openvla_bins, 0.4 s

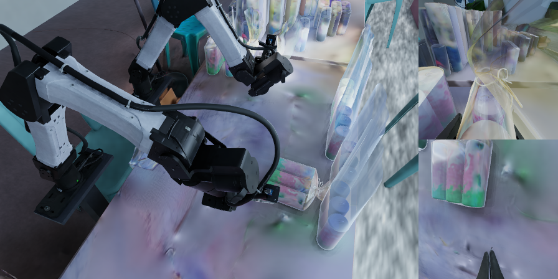R 65 114 598, 49 34 80, -25 94 -24, 0. L 221 -283 938, 36 -65 67, 93 21 -30, 54. Camera 606, -8 -66 -75

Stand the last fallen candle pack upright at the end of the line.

128 128 128 128 128 128 0 131 127 125 128 128 129 162
